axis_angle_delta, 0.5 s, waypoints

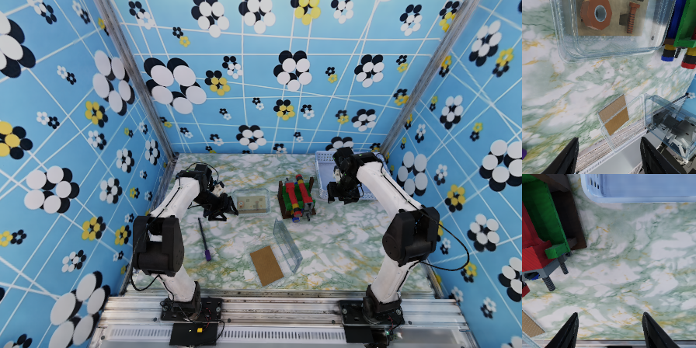R 350 -226 159, 5 2 -100, -2 -100 -2, 60. L 292 191 142, -4 -57 -82, 11 -82 56, 54. Camera -124 65 896, 64 1 -77, 1 -100 0

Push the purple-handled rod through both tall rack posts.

right position: -1.4 -2.6 0.9; rotation: 0.02 -0.43 -0.90 4.1; gripper: 6.0
left position: -6.9 3.6 -1.2; rotation: 0.92 -0.11 0.37 25.1; gripper: 3.6
